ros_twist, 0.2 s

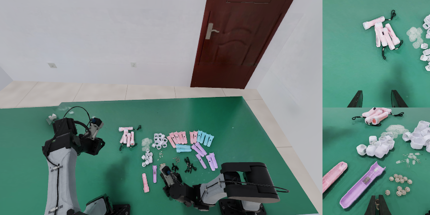R 151 53 25, 69 58 -43, 65 -76 0, 6. L 254 347 198, 52 -20 -83, -35 -94 0, 39. Camera -93 70 807, 68 -3 -73, -5 -100 0

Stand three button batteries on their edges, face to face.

right_twist: {linear: {x: -0.004, y: -0.008, z: -0.017}, angular: {x: -0.01, y: -0.01, z: 0.00}}
right_gripper: {position: 0.001}
left_twist: {linear: {x: 0.000, y: 0.000, z: 0.000}, angular: {x: 0.00, y: 0.00, z: 0.00}}
left_gripper: {position: 0.040}
